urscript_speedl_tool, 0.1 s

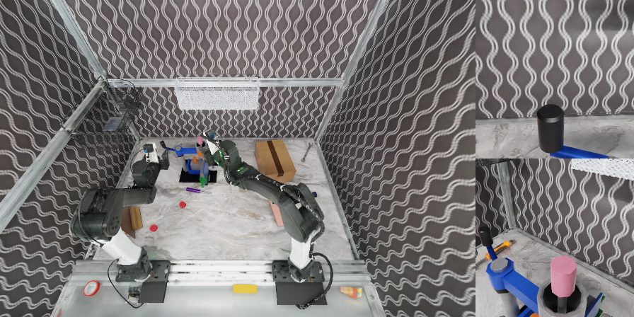R -133 606 544, -64 18 75, 76 1 65, 54. L -362 684 580, 4 3 100, 100 -1 -4, 55. Camera 883, 0 79 62, 100 -1 0

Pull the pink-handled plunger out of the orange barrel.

speedl(in_tool([-0.008, -0.005, -0.002, 0.00, 0.00, 0.00]), a=5) # right
rq_move(107) # right
speedl(in_tool([0.005, 0.000, -0.001, -0.05, -0.01, 0.00]), a=5) # left
rq_move(103) # left
